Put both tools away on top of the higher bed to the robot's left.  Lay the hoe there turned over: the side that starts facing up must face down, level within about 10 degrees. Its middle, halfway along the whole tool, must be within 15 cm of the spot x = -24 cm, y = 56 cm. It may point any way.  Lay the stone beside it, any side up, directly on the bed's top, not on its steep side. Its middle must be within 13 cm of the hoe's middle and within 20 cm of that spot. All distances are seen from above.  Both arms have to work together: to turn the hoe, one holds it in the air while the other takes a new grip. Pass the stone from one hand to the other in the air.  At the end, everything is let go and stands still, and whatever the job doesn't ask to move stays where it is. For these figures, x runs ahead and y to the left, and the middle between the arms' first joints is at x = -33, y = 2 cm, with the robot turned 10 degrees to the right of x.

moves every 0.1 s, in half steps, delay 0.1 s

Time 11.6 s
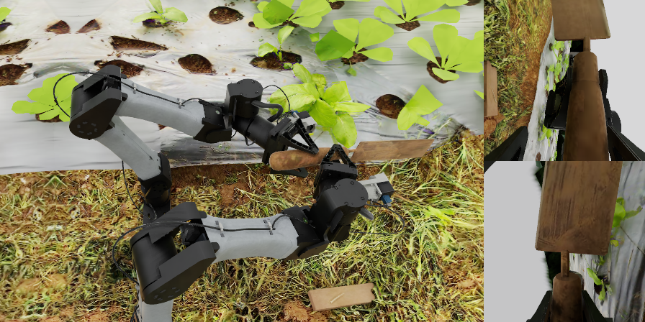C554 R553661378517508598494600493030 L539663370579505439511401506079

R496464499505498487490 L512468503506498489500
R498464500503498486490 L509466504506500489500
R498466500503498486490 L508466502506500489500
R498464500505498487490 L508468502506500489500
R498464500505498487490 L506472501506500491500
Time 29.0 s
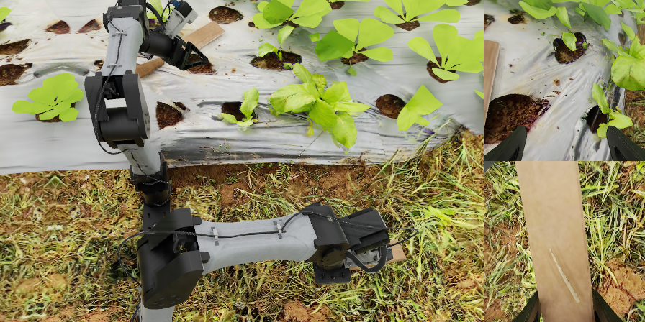C554 R552698331525594524504523403050 L478662455579553531552469420082

R490390578572524480490 L633470393434502447500
R483384578575518485490 L617476384426508454500
R476380577576512488490 L605484379419512460500
R468378575577506492490 L591490378417518468500
R459378575577500494490 L582496376416522474500
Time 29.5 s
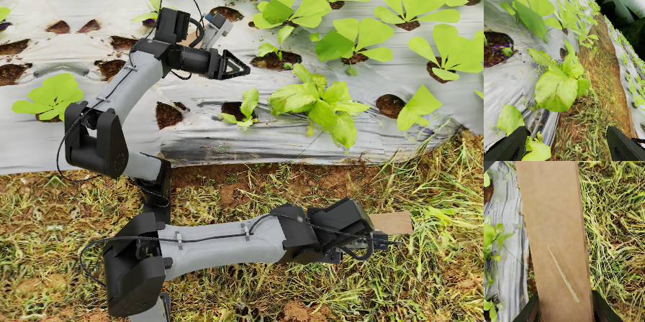C554 R552684345539574555496561421050 L506657433595530506525433430082

R450376573576492498490 L567500375415526484500
R440374569575486502490 L557504377416528490500
R429376563573480505490 L546508381421530497500
R420376559570474507490 L538510381422532504500
R412384551564466507490 L530512386425534508500
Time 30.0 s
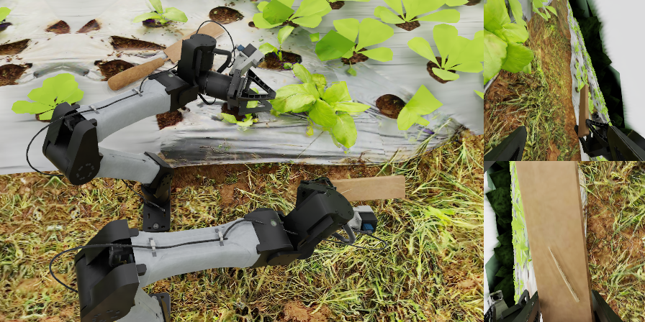C554 R546668360538541583500589455050 L521657406595511471499408461082

R406392546560462509490 L527512391430536512500
R409412536549460508490 L528516406437532517500
R410430530543462509490 L534520419444526521500
R427462515529470506490 L532516447459514520500
R444484504519478506490 L530510474472502517500
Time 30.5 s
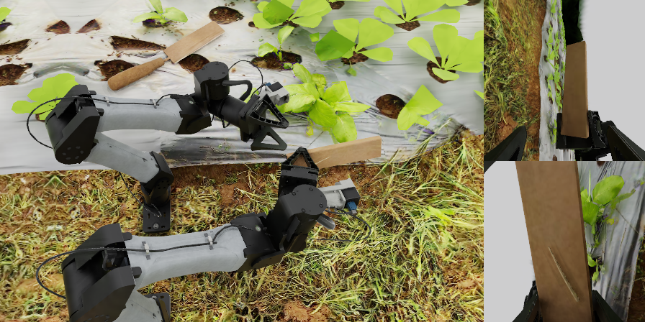C554 R533656370518511598502599488050 L526658383582497443494400495082

R464492496512488503490 L525504497483492511500
R478488495509494496490 L519502508491490504500
R485482495506496493490 L514500513496488501500
R489478496504498491490 L512502513498490502500
R491474496504498489490 L512502513498490502500
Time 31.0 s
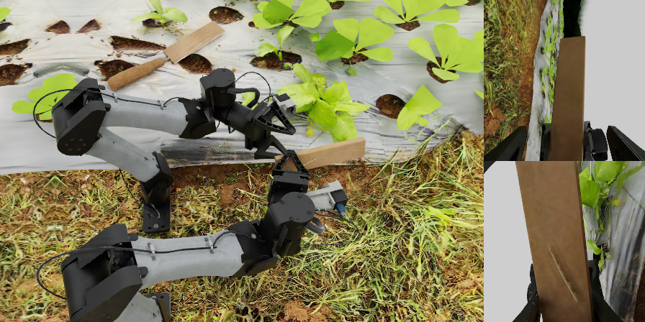C554 R528659371511507599496600493050 L528659379581496441499400504082

R493474496504498489490 L510502512500490502500
R493474496504498489490 L510502512500492502500
R493474494504500489490 L510502510500492502500
R493474494504500489490 L510500510500492502500
R493474494504500489490 L510500510500492502500
R493474496504500489490 L510500510500492500500
R493474496505500487490 L510500510500492500500
R493474496504500489490 L510500510500492500500
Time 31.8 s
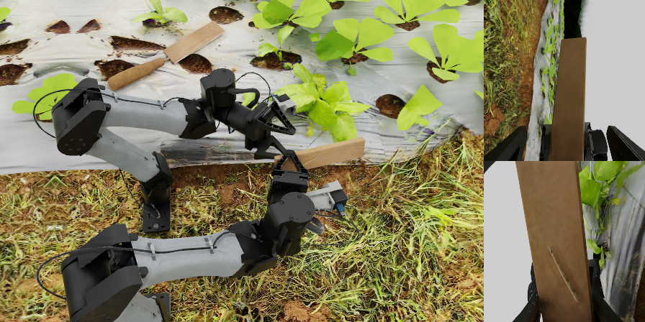C554 R528659371511507599496600493050 L528659379581497442499400505082

R493474494504500489490 L510500510500492500500
R495476495504500489490 L510500510500492500500
R495474495504500489490 L510500510500492500500
R495476495504500491490 L510500510500492500500
R495476495504500491490 L508500510500492500500
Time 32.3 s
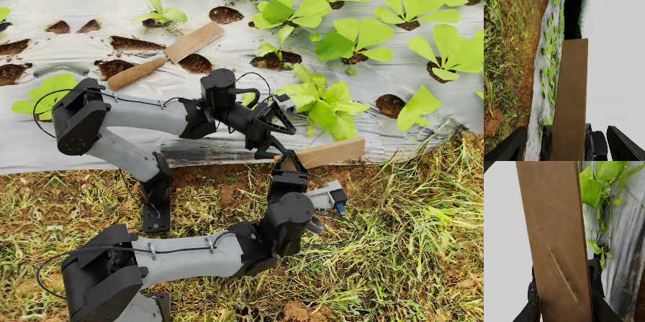C554 R528659371511507599496600494050 L529659380582497442500400505082

R495476495504500491490 L507498508
R495476495502500490490 L503498505
R495476495502500490490
R495476495504500489490
R495472495505500487490
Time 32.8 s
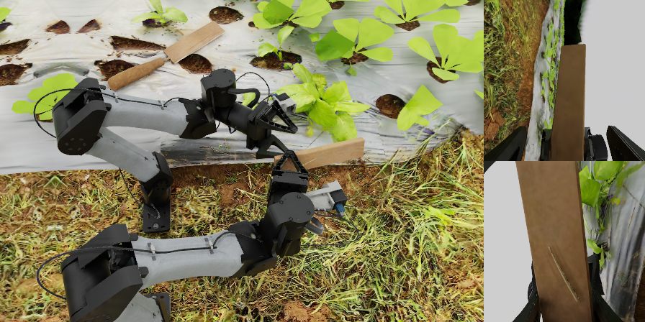C554 R528659371511507599495600493050 L529659381583497444500400505082

R495474495504500489490
R495476495502500490490
R495476495502500490490
R495476495502500490490 L508496493497502495500
R495472495504500489490 L515496489494504491500
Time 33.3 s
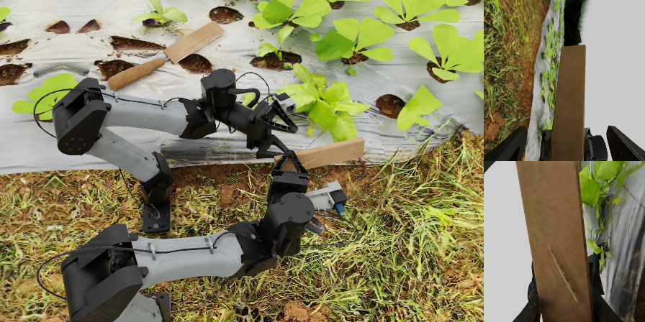C554 R528659371511507599495600493050 L530659381583496445499400505082

R495472495505500487490 L534500476486506489500
R495472495504500489490 L547508469479508493500
R495474495504500489490 L558510465478506499500
R495474495504500489490 L562506466477502501500
R495474495504500489490 L554490475486498499500
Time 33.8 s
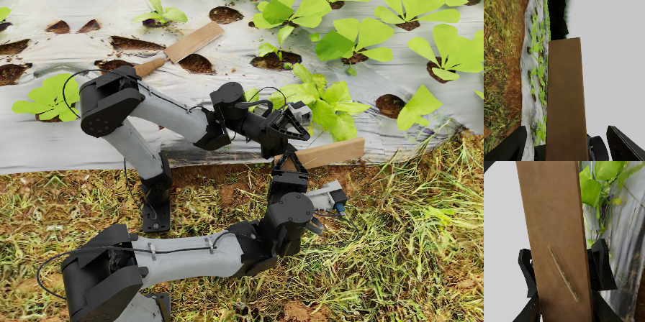C554 R528659371511507599496600494050 L538660372578484439489401512082

R495476495502500490490 L546474485491496496500
R495476495502500490490 L532468495495494495500
R495476495503500488490 L523474499497496495500
R495472495505500487490 L516480503
R495472495505500487490 L513484505
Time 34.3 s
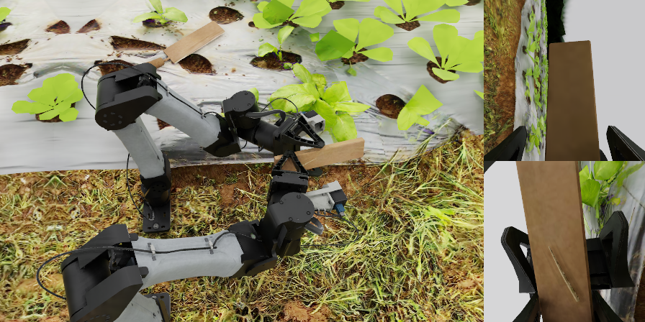C554 R528659371511507599495600493050 L543658369579482441488402515082

R495474495504500489490 L510484502
R495476495503500488490 L510484502
R495476495503500488490 L508484502
R495476495503500488490 L508484502
R495474495504500489490 L508484502
R495474495504500489490 L508484502
R495476495503500488490 L508484502
R495476495502500490490 L508488502
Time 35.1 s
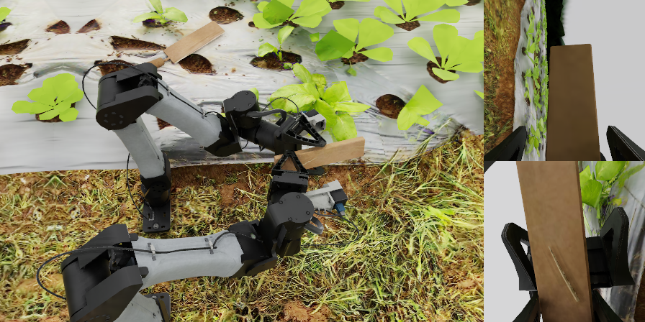C554 R528659371511507599496600494050 L544657370579481441488402515082

R495476495502500490490 L506496501
R495474495504500489490
R495472495505500487490
R495472495504500489490
R495476495503500488490
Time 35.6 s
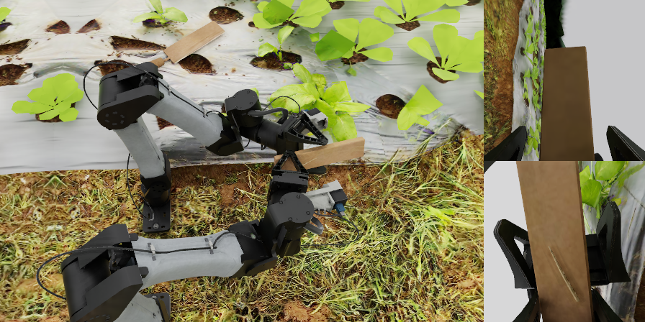C554 R528659371511507599496600494050 L545657370579480442487402516082

R495474495503500488490
R495482497502500492490 L500496500500500500460
R497488497502500492490 L500496500500500500460
R498494498501500494490 L500496500500500500460
R498500498 L498490500501500496460
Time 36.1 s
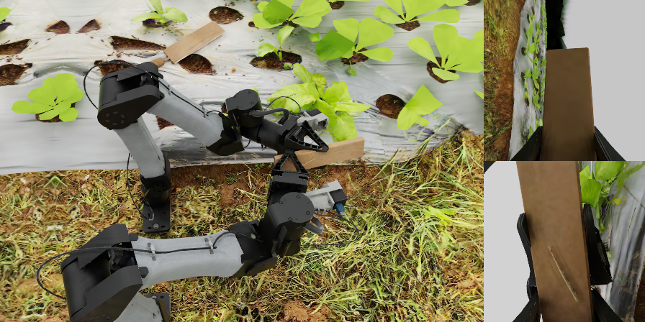C554 R528659371511507599496600493050 L545657370579481442489402516046

R500506498500500498490 L498488500501500496460
R500512500500500500490 L498486500501500496460
R500514500 L498486500
R500514500 L498486500
R500512500 L498484500
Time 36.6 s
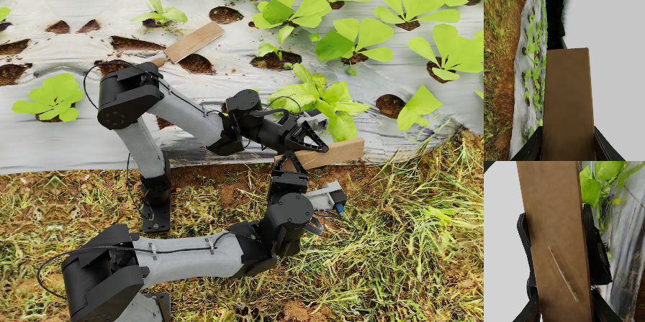C554 R528659371511506599496600494050 L545657370579482441489402516046

R500512498 L498484500
R500512500 L498484500
R500512500 L496484499
R500512500 L498484502
R500512500 L498484500
R500512500 L496484499
R500510500 L498484500
R500510500 L498484500
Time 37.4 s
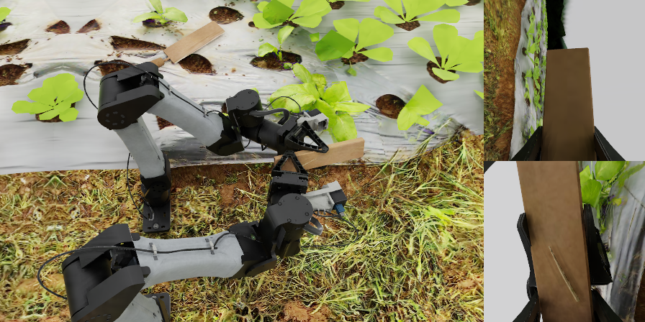C554 R528659371511506599496600494050 L545657370579482441489402515046

R500510498 L496484499
R500510500 L496484499
R500510500 L496484499
R500510500 L496484499
R500510500 L496484499
R500516500500500500540 L496484499
R500522500500500500540 L496484499
R500520500499500504533 L498484502
R502500498502500502505 L498484502
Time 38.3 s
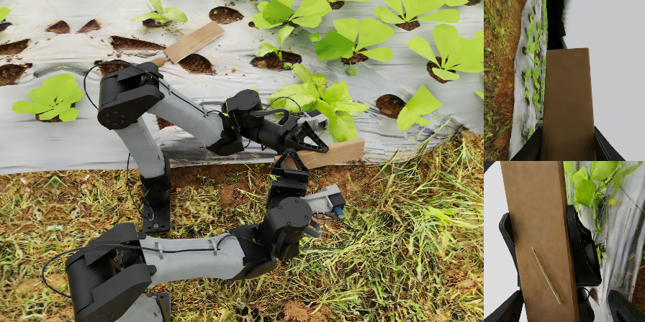C554 R528663371511507599496600494089 L545657370579482441490402517046

R500486492 L498486502
R499488484 L496488501
R498480463502504500500 L497488514507494495490
R493470445502506500500 L496488528511490496490
R493448419502514498500 L495480562524478493490
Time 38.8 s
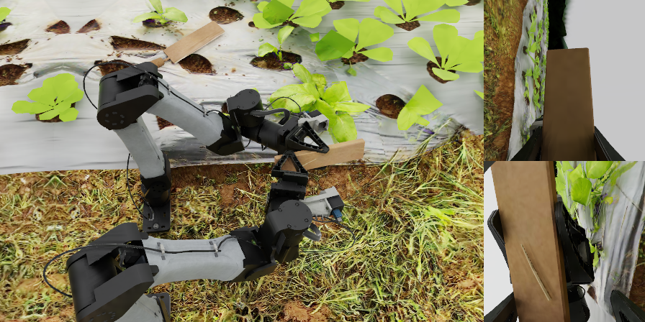C554 R527664369510507599495600493092 L545658370579484441492402517046

R491424406503522497500 L495470593537468489490
R491410410504526493500 L491466621552460487490
R490406420504526491500 L487466630561458484490
R494422441504522493500 L479466639568458486490
R499430457504518493500 L472470639572460491490
